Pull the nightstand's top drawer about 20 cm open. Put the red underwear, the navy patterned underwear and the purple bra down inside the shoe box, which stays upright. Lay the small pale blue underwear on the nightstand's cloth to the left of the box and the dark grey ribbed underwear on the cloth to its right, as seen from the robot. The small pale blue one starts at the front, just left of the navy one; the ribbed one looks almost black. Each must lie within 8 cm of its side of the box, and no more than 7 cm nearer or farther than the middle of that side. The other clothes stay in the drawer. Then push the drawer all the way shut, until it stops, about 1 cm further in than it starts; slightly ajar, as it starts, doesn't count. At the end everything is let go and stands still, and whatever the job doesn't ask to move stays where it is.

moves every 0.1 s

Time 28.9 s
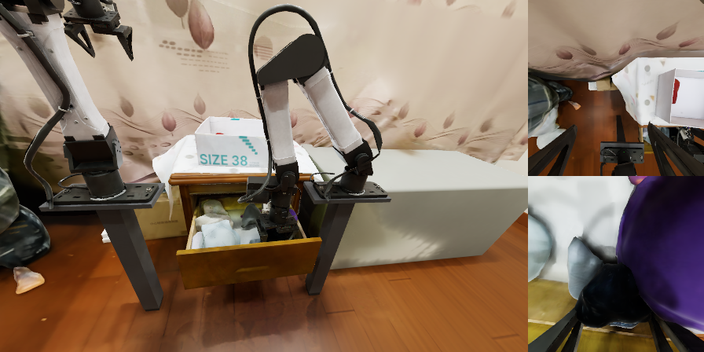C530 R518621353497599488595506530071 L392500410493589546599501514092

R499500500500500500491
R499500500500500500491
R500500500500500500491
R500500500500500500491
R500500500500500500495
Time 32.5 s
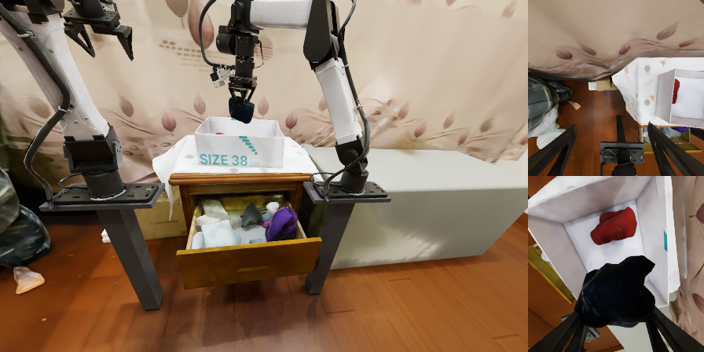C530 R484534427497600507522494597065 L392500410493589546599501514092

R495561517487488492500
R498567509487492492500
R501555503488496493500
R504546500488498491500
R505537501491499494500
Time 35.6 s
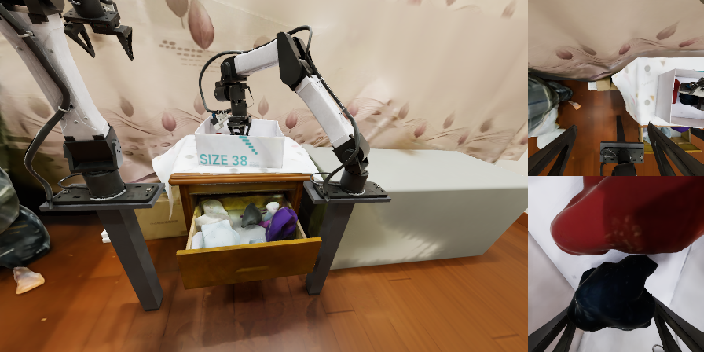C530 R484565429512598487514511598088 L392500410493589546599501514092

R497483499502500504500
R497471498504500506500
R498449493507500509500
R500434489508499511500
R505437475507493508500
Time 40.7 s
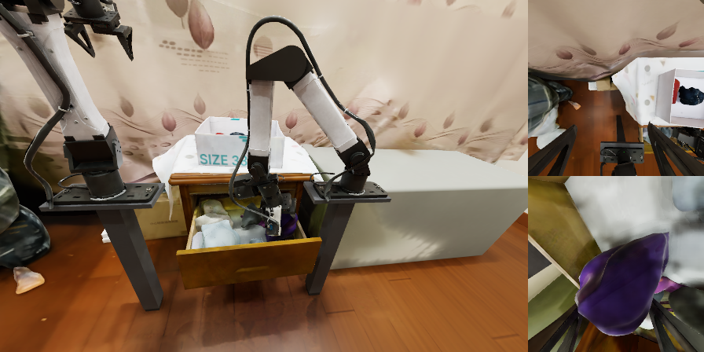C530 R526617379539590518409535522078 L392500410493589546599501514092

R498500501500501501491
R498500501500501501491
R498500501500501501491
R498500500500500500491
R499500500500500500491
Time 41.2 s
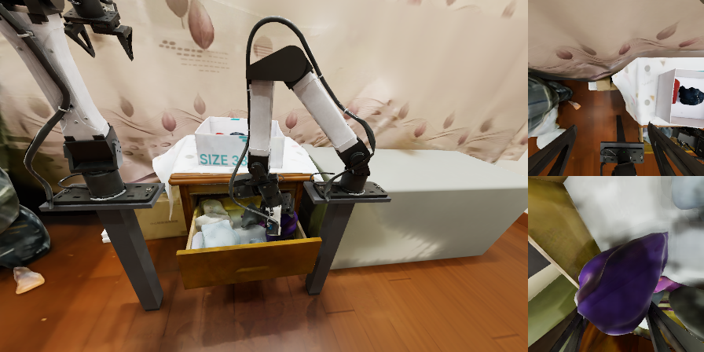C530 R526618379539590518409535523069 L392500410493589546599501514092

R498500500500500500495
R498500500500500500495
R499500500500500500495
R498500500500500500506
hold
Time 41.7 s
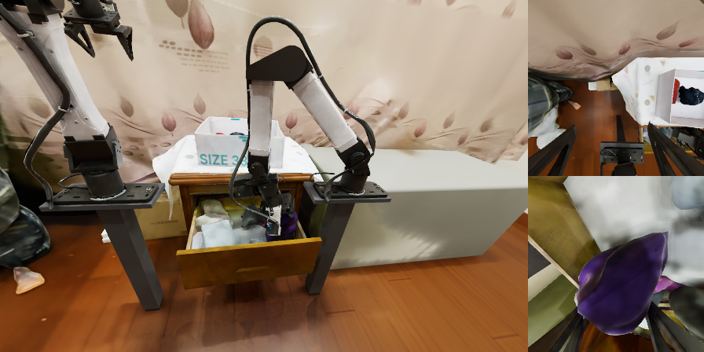C530 R526617379539590518409535523069 L392500410493589546599501514092

hold
hold
hold
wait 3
R496489498
R492478496
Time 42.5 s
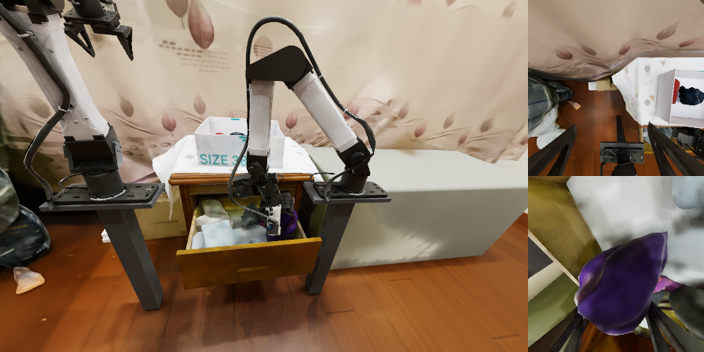C530 R526616379541589518410537523069 L392500410493589546599501514092

R487464491
R482453486501500504500
R481446479501501505500
R478444475501502507500
R476437473502503508500
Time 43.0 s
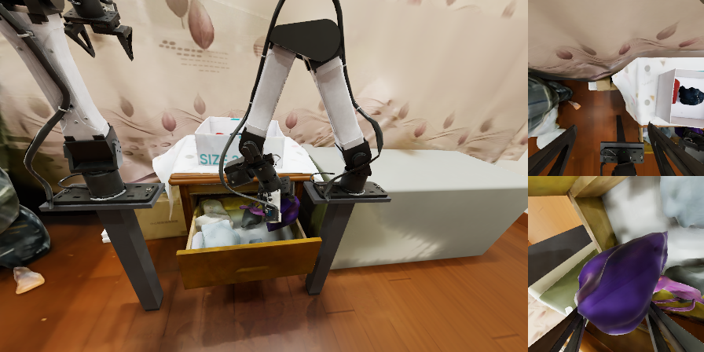C530 R524596374545587521411541521069 L392500410493589546599501514092

R477431472504503509500
R477427472505504513500
R478425471506504518500
R479423475506505521500
R480422478505505522500
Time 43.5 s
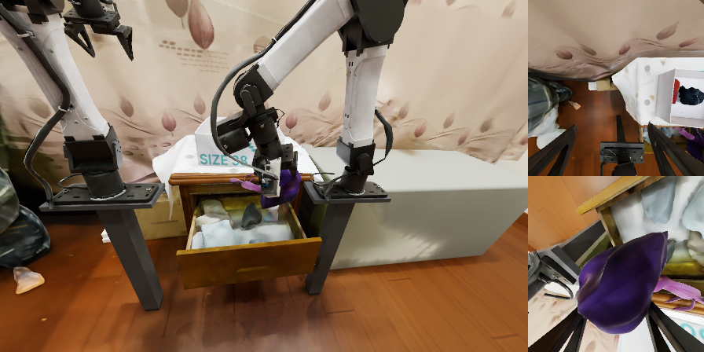C530 R518565365535589528407529523069 L392500410493589546599501514092

R481422494505506522500
R482423509505505521500
R483429532507504520500
R484435548508503519500
R487443564511502515500
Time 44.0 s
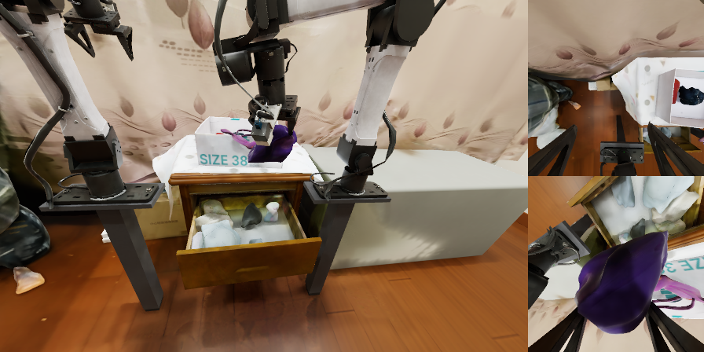C530 R511537373517593532406506533068 L392500410493589546599501514092

R489448570513499513500
R491457576512497505500
R492463579509496498500
R491474581506495493500
R492488581503494489500
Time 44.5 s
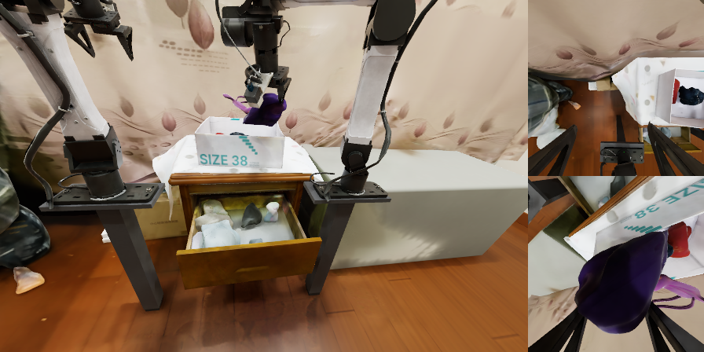C530 R506524405516590540408499538068 L392500410493589546599501514092

R493500577499493486500
R493505574496493486500
R494524556492492487500
R497541538489492487500
R498554518486493488500
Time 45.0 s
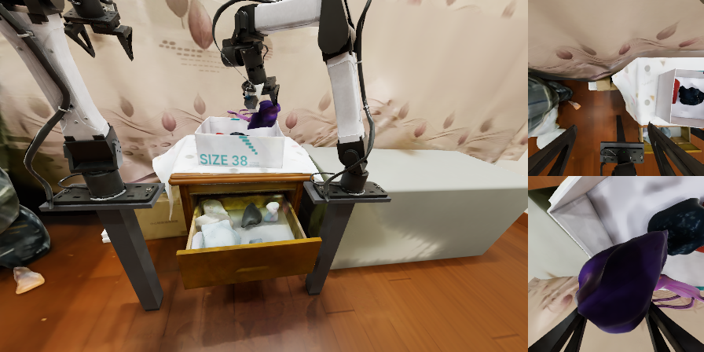C530 R505535430532589531408521534068 L392500410493589546599501514092

R497561508484495490500
R499552500484496491500
R503544496484498490500
R500544492483498490500
R499551489481498489500
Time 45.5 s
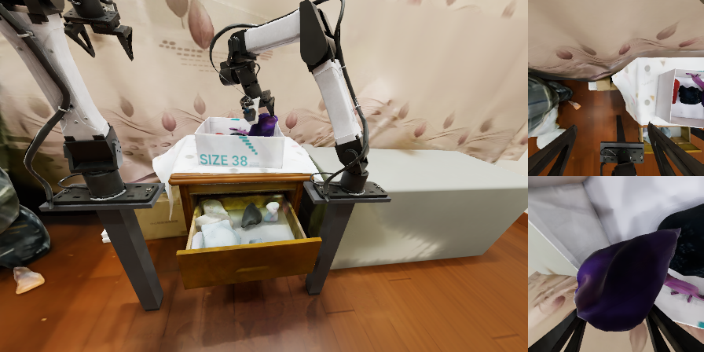C530 R505544435541588525410533530068 L392500410493589546599501514092

R500551486482499491500
R500550483482499493500
R500549479481500495500
R499548478481500495500
R499549478481500495500
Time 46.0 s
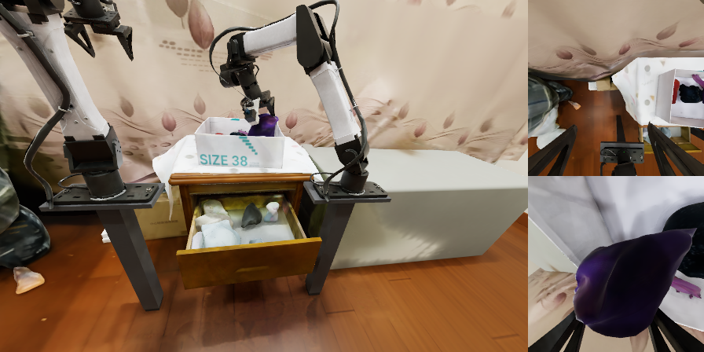C530 R506545437544586526412536530068 L392500410493589546599501514092

R498549477481499495500
R498548477481500495500
R499548477481500495500
R498548477481500496500
R498548477480500496500
R498548476480500496500
R498548476481500496500
R498548476481499496500
R500500500500500500500
hold
R499502499
R497503499
R497504498
R497504499502497498500
R497504500505493495500
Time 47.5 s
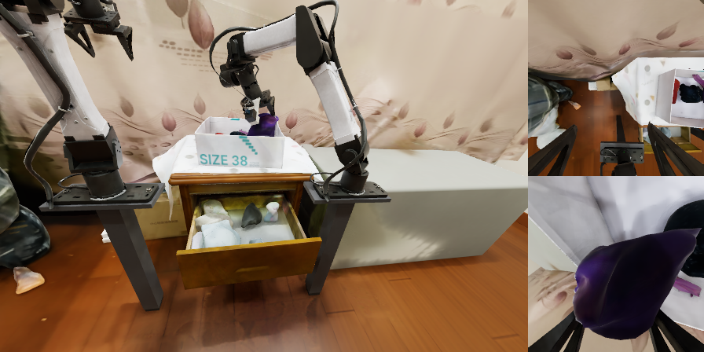C530 R506544438544585527412536530068 L392500410493589546599501514092

R499503501508488486500
R499504500509483478500
R500507499507484478500
R501512501505487480500
R504518501500491483500
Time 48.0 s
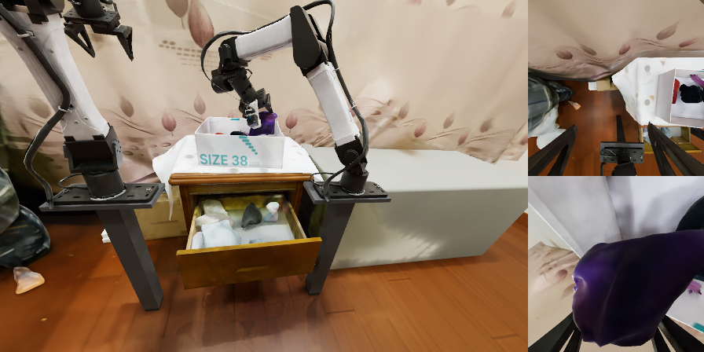C530 R504542439552572546415547523068 L392500410493589546599501514092

R503524499496494486500
R502529496494495488500
R500533493493496491500
R499537491492497492500
R499541488491497493500
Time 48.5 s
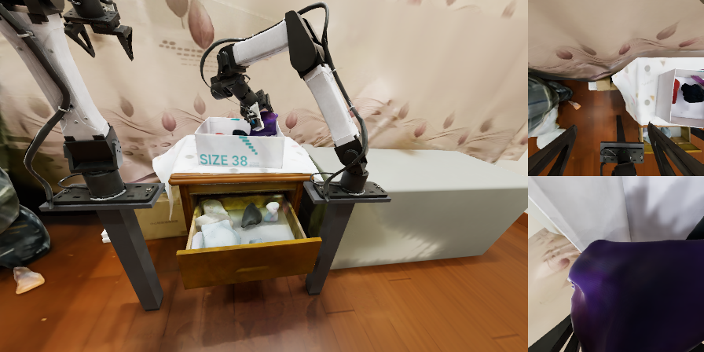C530 R506543443557563553419554522068 L392500410493589546599501514092

R498545487490498494500
R497548485488498495500
R496547482486499496500
R496547480485500498500
R496547478484501499500
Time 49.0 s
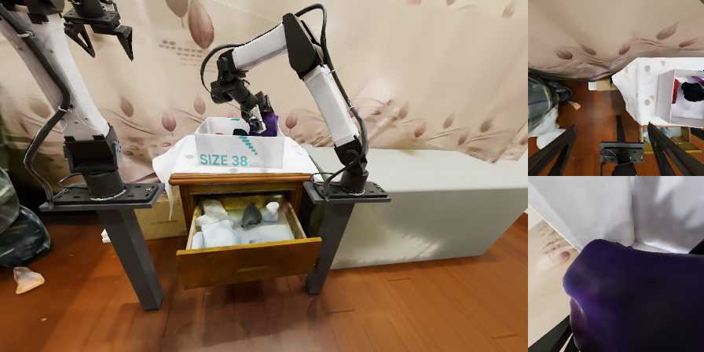C530 R506543445558558557421557522068 L392500410493589546599501514092

R495546477483501500500
R495546477483502500500
R495546477483502500500
R495546476483502500500
R495546476483502501500
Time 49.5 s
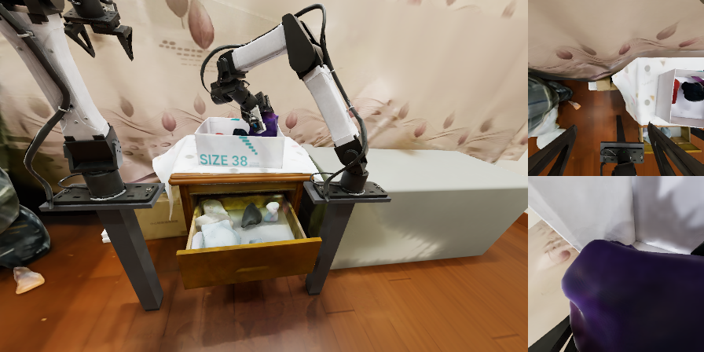C530 R506543446558557558422558522068 L392500410493589546599501514092

R495546476483502501500
R495546476483502501500
R495546476483502501500
R495546476483502501500
R495546476483502501500
R500500500500500500500
hold
R499502499
R498504499
R497496496500500503500
R497489494502500504500
R497481491503501506500
R496473489504501509500
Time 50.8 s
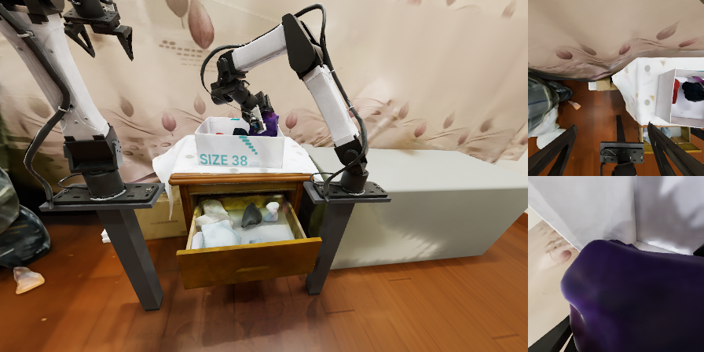C530 R507543445559557558422558523068 L392500410493589546599501514092

R497465488504503516500
R498457489504504523500
R503450490500507531500
R507447491497510537500
R511449492494512540500
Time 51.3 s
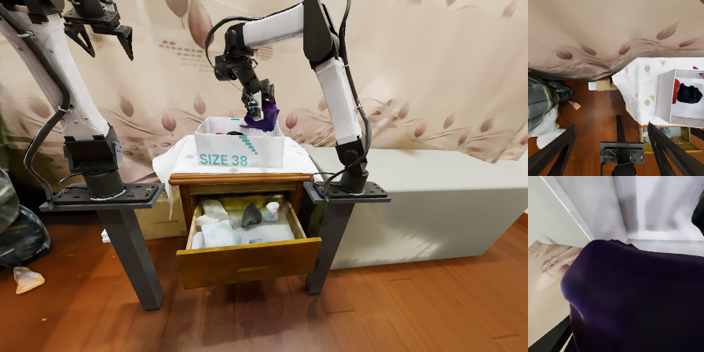C530 R507532441544574551410534529068 L392500410493589546599501514092

R512452493492513541500
R508461492492510534500
R504469491494507528500
R500479491497503518500
R500483493499502512500
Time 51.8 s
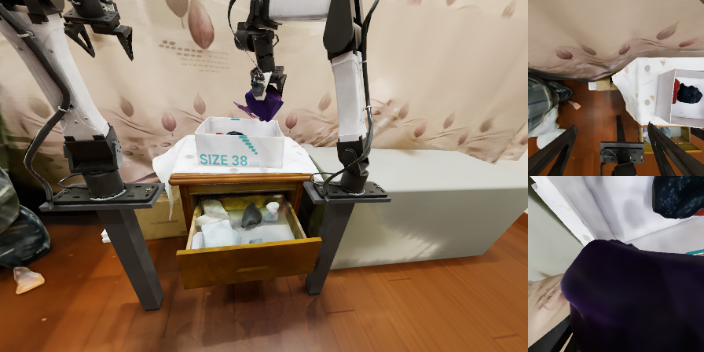C530 R509524439522590538408508537068 L392500410493589546599501514092

R501484496502501508500
R503483498503502506500
R504483499504502505500
R505482499504502505500
R505484499504502504500
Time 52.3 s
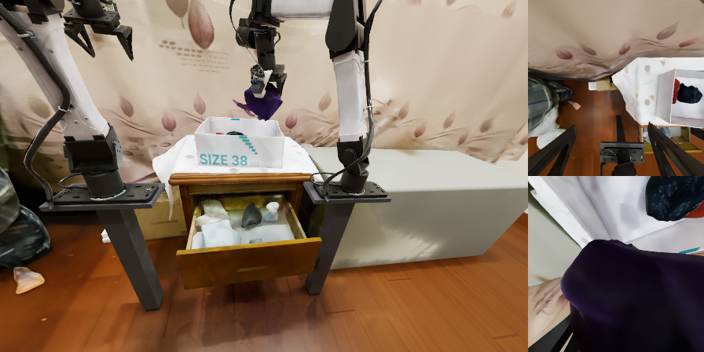C530 R509522439519591538408503538068 L392500410493589546599501514092

R504489500503501503500
R501495500
hold
R499502501
R499502501
R500502501
R500502501
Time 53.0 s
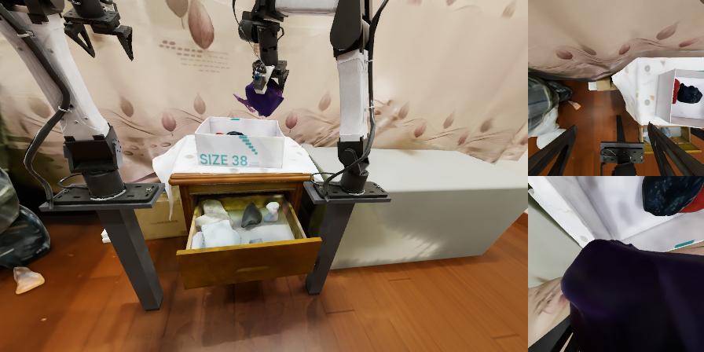C530 R510519439516590539408500539068 L392500410493589546599501514092

R500502501
R500502500
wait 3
R511502501499503499500 L509503502499506501500
R521502503498506499500 L519506504498512502500
R532502503498508500500 L536512507495523505500
R538501501498509500500 L547518509493531507500
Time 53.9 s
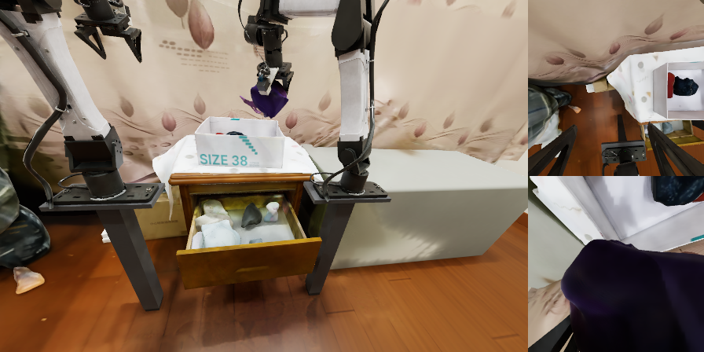C530 R516520441520591537411502545068 L401501411499589545600502498092

R538498498498509502500 L554522511491537509500
R537497498498509502500 L554524512491538511500
R536499498497509502500 L554526512491539511500
R535501498497508502500 L554525511491540512500
R533502498496507502500 L554524512492540512500
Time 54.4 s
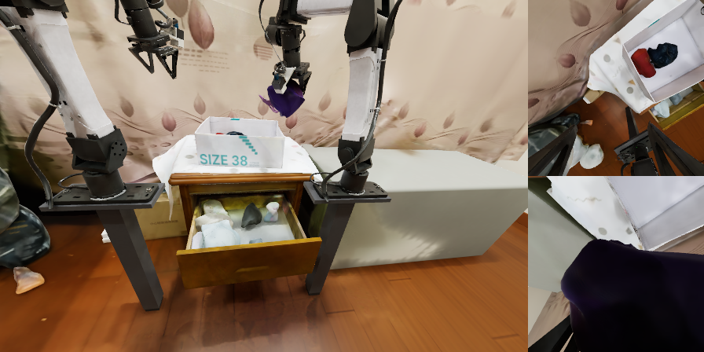C530 R531519443524591533418501557068 L423509416509594533587508452092

R530502497497506502500 L555521513493541511500
R518502496497503501500 L555517515494541510500
R508502495 L556516515495542509500
R501502494498498501500 L557521516495543507500
R500502494498498501500 L558525517495543505500
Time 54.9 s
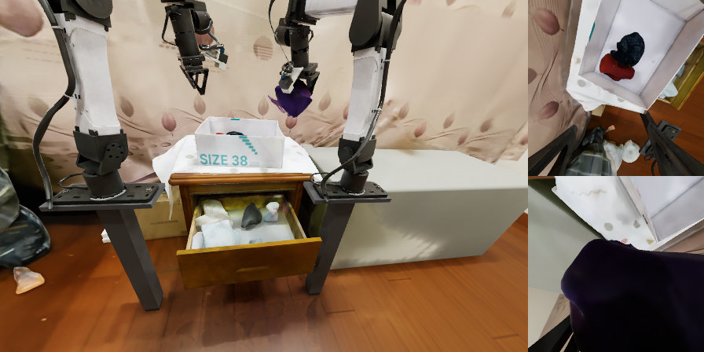C530 R538519443525592531422500563068 L450520423511598514543508410092

R501502494498498500500 L559531519495544502500
R501502495 L562536519494544499500
R501501496 L555535515494539497500
R500501497 L547532511495533495500
L532527505497522495500
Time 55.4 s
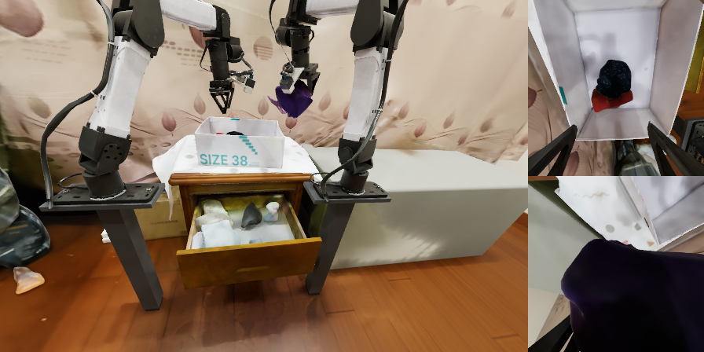C530 R538519442525592530421501562068 L470536430512599500498500400092

L522524502499514495500
L515516499499508496500
L508512493497505499500
L507508494497504499500
L506507494497503499500
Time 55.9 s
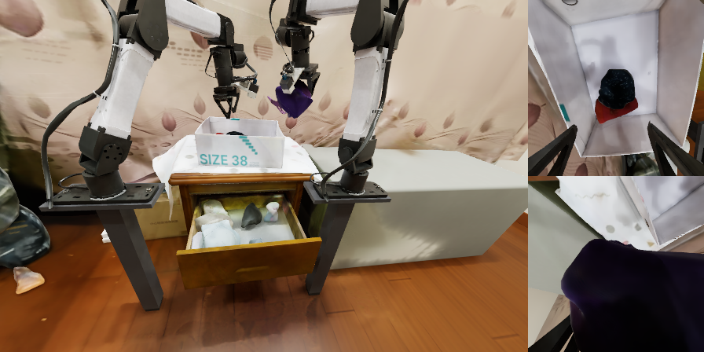C530 R538519442525592530421501562068 L473539432515599500490502400092

L505507495497503499500
L505508495497502499500
L505507495497502499500
L504506497
L502503499
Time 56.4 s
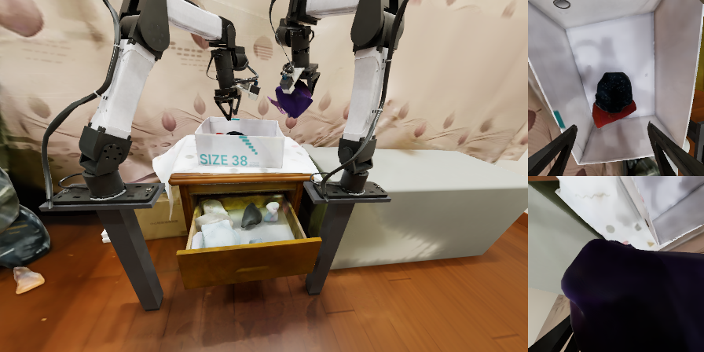C530 R538519442525592530421501562068 L474541431516599497488499401092

hold
hold
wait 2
L503511501501501502500
L506523501501501503500
L507536499500501504500
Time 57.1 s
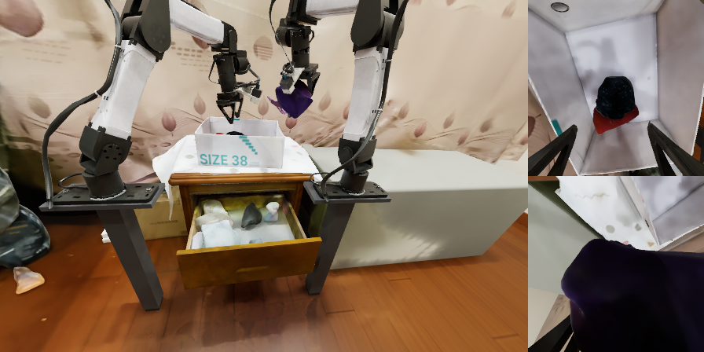C530 R538519442525592530421501562068 L477545431517599498486500401092

L505543498499500505500
L501539499500499505500
L498533499500498504500
L497527500501498504500
R500500500500500500506 L498525500501498503500
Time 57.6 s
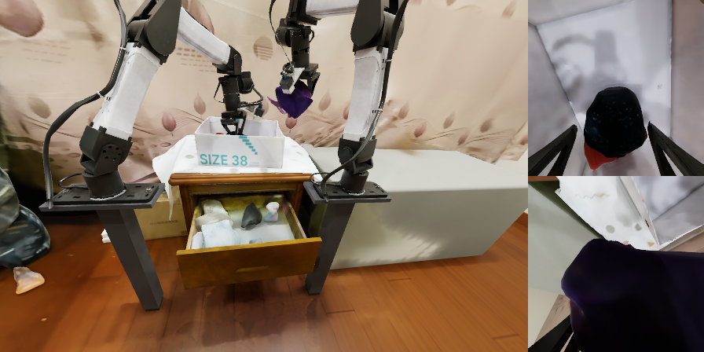C530 R538519442525592530421501562067 L479560430515599497484499401092

L497517500501497503500
L496509500500497504500
L496503502501497503495
L497501503501497503495
L497500503501497503491
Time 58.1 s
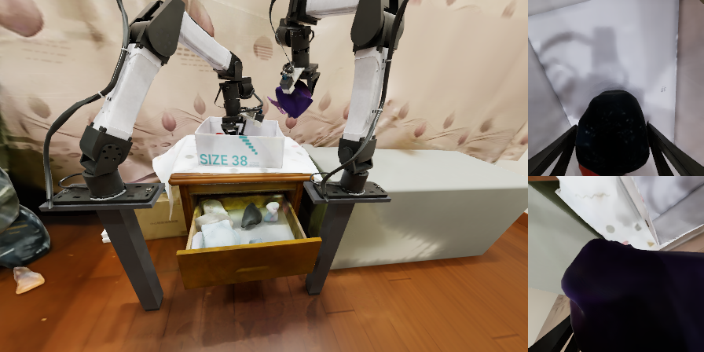C530 R538519442525592530421501562067 L479563430514599496484498401086

L497500503502498503491
L498499503502498502491
L498498502501499501491
L499498501501499500491
L500498501501500500491
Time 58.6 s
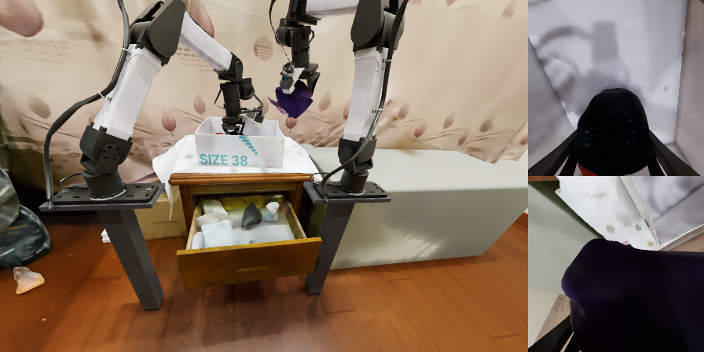C530 R538519442525592530421501562067 L479564430512599497486499401069

L500497501500500500491
L500497501500500500491
L501497501500500499491
L501497502501500499491
L501498501501500499491
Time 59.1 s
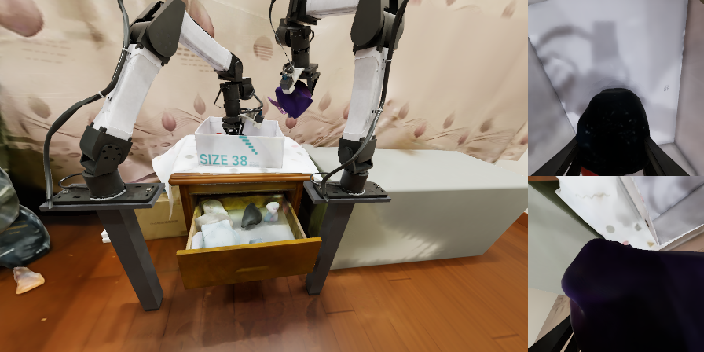C530 R538519442525592530421501562067 L479564430512599497486499401059

L500498501500500499491
L500498501500500500495
L501498501500500500495
L501498501501500499495
L500499500500500499506
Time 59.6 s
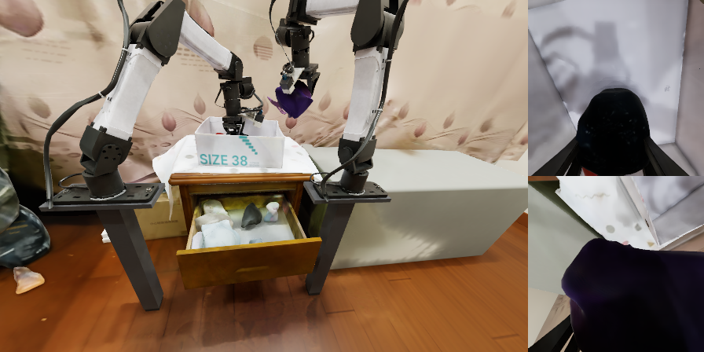C530 R538519442525592530421501562067 L479563431512599498486500401058

hold
hold
L501491495
L503483491499501500500
L502479485498510498500
L504476481498519496500
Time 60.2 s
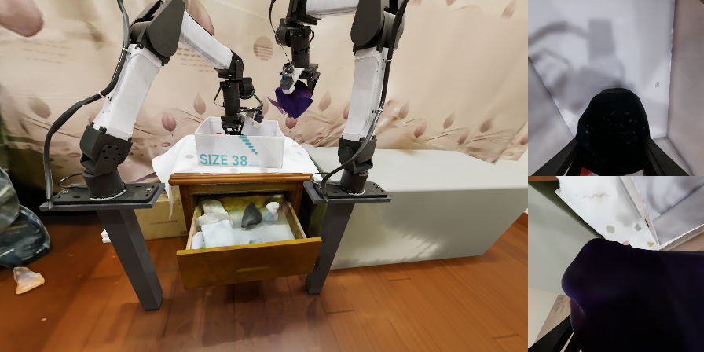C530 R538519442525592530421501562067 L477562427509599492483494402059

L502478475495531493500
L501480470494540491500
L502487474495538490500
L503493478496533490500
L502502482497523492500
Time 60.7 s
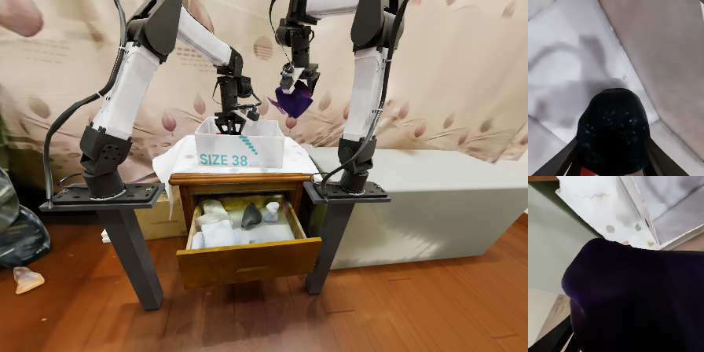C530 R538519442525592530421501562067 L476560418509598480448487415059

L500510484498514494500
L501507488499508496500
L503500492500505496500
L503495494500504496500
L504495494500504496500
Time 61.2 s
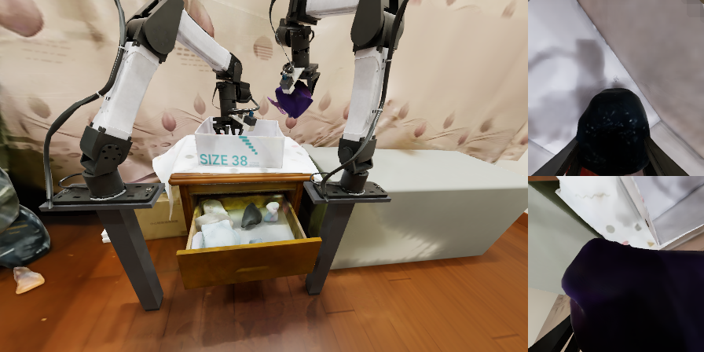C530 R538519442525592530421501562067 L475563416508597477442486420059

L504495494500503496500
L504495494500503497500
L504496495500502497500
L503497497
hold
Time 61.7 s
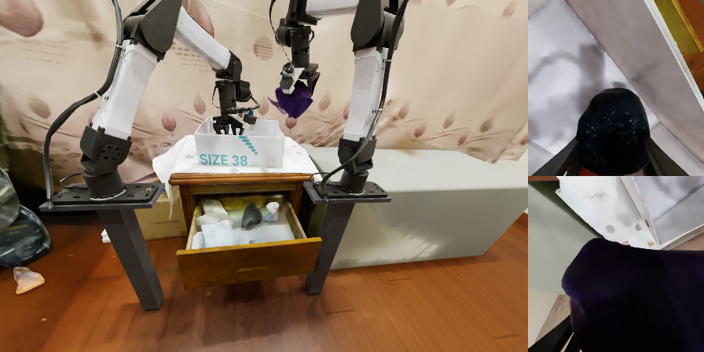C530 R538519442525592530421501562067 L476562414511597477440488421059

hold
hold
hold
L499500501500500500526
L499500501500500500526
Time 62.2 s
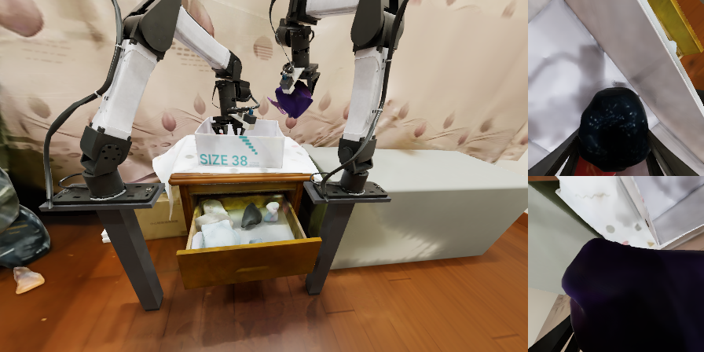C530 R538519442525592530421501562067 L476562414511597477439488421077

L499500501500500500514
hold
hold
hold
L498487500
L497474500
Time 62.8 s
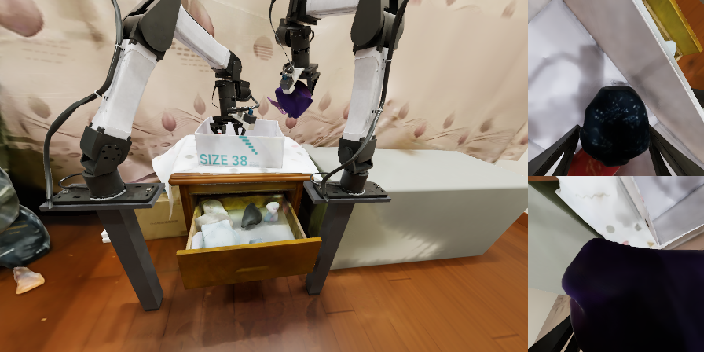C530 R538519442525592530421501562067 L475561413510596475439486422084

L495457501503495501500
L496445505508491500500
L488445504514479504500
L480451503517469508500
L470460499517460511500
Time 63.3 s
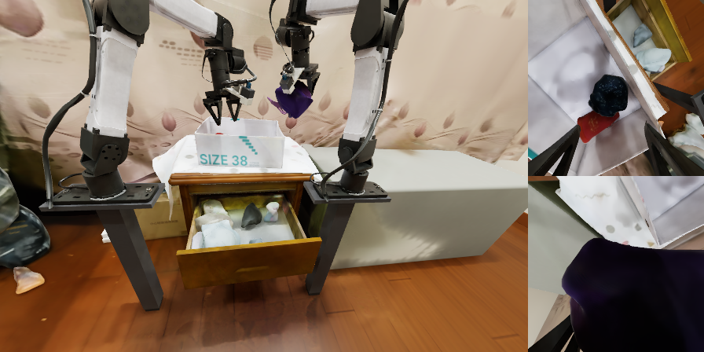C530 R538519442525592530421501562067 L471540412514599490454497411084

L465470494516455513500
L458477490514452512500
L453478490513450510500
L442479487511448506500
L435481485510447503500
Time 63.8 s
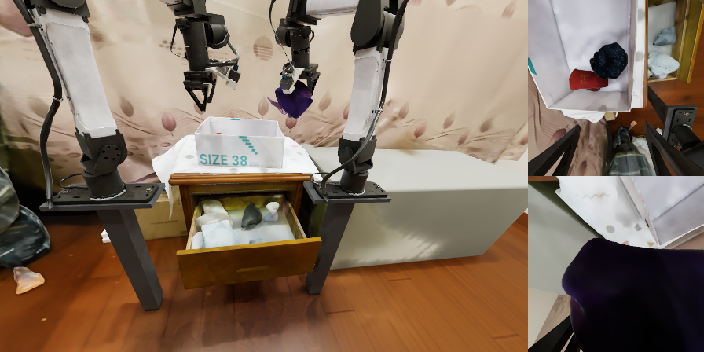C530 R538519442525592530421501562067 L455527405507599512507512401084

L429482482508446500500
L428483481507446499500
R486500500502495495500 L430484480506448499500
R472501499503491490500 L432485480505450498500
R447503500509483481500 L444489485504458499500
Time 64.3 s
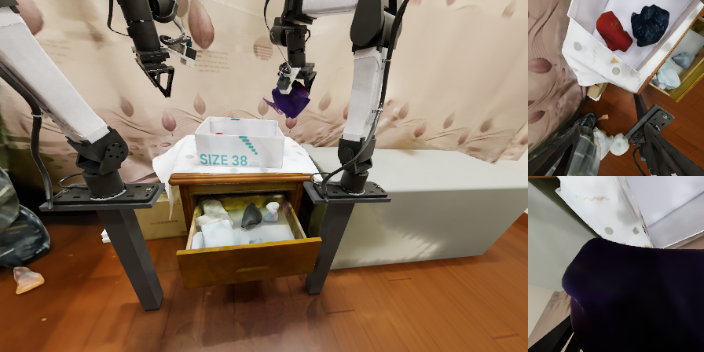C530 R533519440526591533416504555067 L428517395502597526566518427084

R430505504515479474500 L456493489502467500500
R427508508518479471500 L473499495499479502500
R434508511521481472500 L484504499497487503500
R456514513515485474500 L490505501497492504500
R470520512509488474500 L491505501497494504500
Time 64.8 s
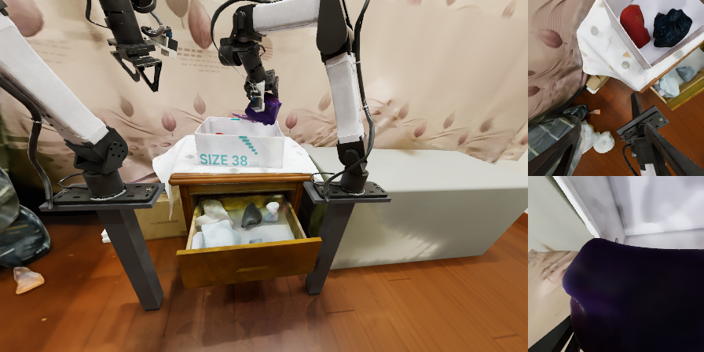C530 R506528438541574553409529529067 L421515392499596529579518442084

R482523512506491479500 L491505501497495504500
R485526511506491483500 L491505501497495504500
R490516508505493489500 L493505501497496504500
R496510505504496490500 L495504502498497503500
R497506504503497492500 L497502501
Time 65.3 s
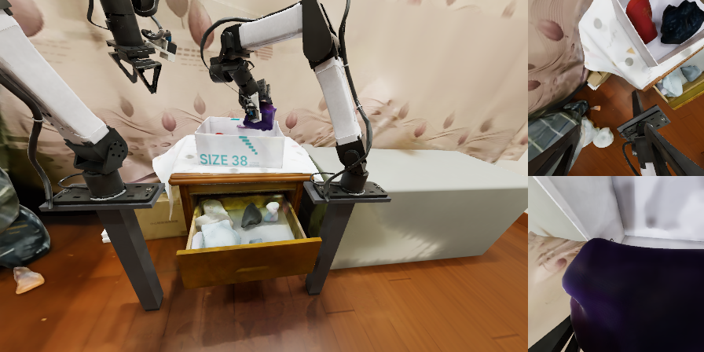C530 R503534440546567559411540524067 L419516393495596527581520445084

R497506504502498493500
R497506503502498494500
R496507503502498494500
R496504503502498496500
R498501502501499498500
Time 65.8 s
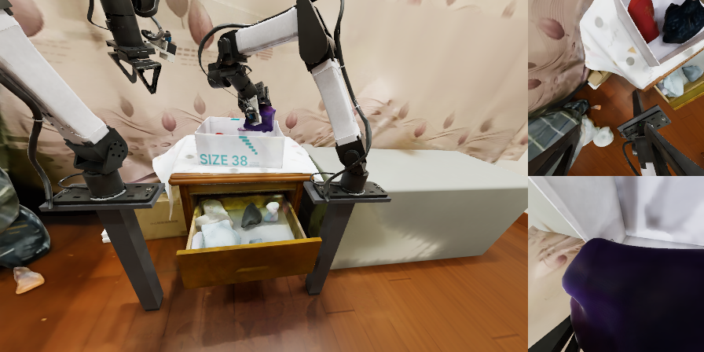C530 R502535441548564560413544523067 L419516393494596527581520445084

R499499502
R499499501
hold
hold
R499508500500499500500
R498516500
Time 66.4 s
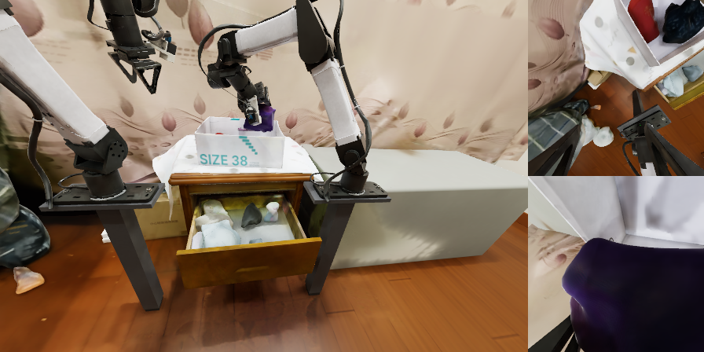C530 R501536442547563561413543523067 L419516393494596527581520445084

R500525499
R503531496498499496500
R504532496498499496500
R504530496498499496500
R504525496498499497500
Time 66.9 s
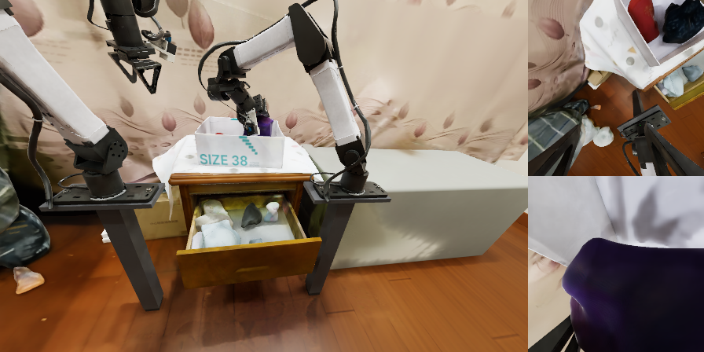C530 R501546442547563562413544522067 L419516393494596527581520445084

R504522496498499497500
R504520496499499497500
R504521496499500497500
R505515496498500497500
R505510496
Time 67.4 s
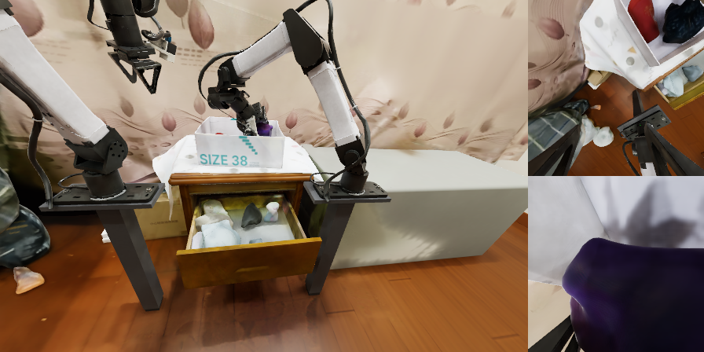C530 R501552441547563562413545521066 L419516393494596527581520445084

R504506497
R504506497
R504506497
R504506497
R503504498
R502502498
